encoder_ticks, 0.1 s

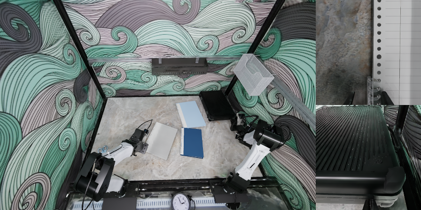R joints -36 129 50 56 -40 -15, 449 -505 28, 95 10 -30, 9 -99 -4, 0. L joints -23 79 31 -17 0 2, 256 197 21, 39 -17 -91, -41 -91 0, 29. Camera -103 95 889, 64 -1 -76, -2 -100 -1
1634,3511,2616,2689,1590,1882,0,1788,2945,2399,1859,2053,2073,29

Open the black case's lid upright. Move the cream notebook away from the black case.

1646,3465,2630,2662,1605,1891,0,1788,2945,2399,1861,2053,2074,28
